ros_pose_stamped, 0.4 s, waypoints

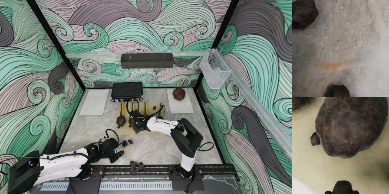R 284 1 68, 37 29 -88, 60 -80 -1, 19. L 118 112 15, 25 -46 -85, -87 -49 0, 32. Camera -128 -67 880, 65 0 -76, -1 -100 -1
right_pose: {position: {x: 0.2838, y: 0.0011, z: 0.0683}, orientation: {x: -0.921, y: -0.306, z: -0.228, w: 0.082}}
right_gripper: {position: 0.0194}
left_pose: {position: {x: 0.1176, y: 0.1116, z: 0.0154}, orientation: {x: 0.831, y: -0.487, z: 0.232, w: 0.139}}
left_gripper: {position: 0.0316}

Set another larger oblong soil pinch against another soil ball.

right_pose: {position: {x: 0.2835, y: 0.0010, z: 0.0682}, orientation: {x: -0.921, y: -0.306, z: -0.228, w: 0.082}}
right_gripper: {position: 0.0142}
left_pose: {position: {x: 0.1197, y: 0.1116, z: 0.0157}, orientation: {x: 0.832, y: -0.483, z: 0.236, w: 0.136}}
left_gripper: {position: 0.0139}
